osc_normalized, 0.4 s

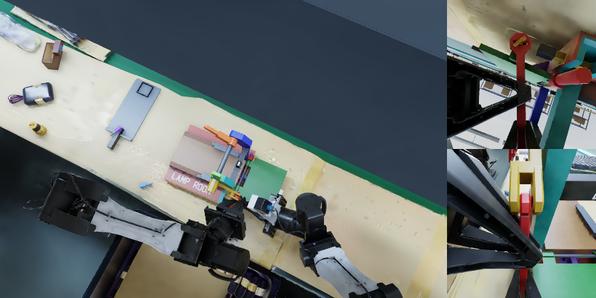R 200 -24 78, -6 92 -38, 100 7 0, 7. L 199 -6 115, 86 -13 -50, -8 92 -37, 8. Camera 64 -26 1053, 24 12 -96, 45 -89 0

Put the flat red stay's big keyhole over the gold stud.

[0.004, 0.000, 0.000, -0.001, 0.001, -0.006, 1.00, 0.000, 0.000, 0.000, 0.000, 0.000, 0.000, 1.00]
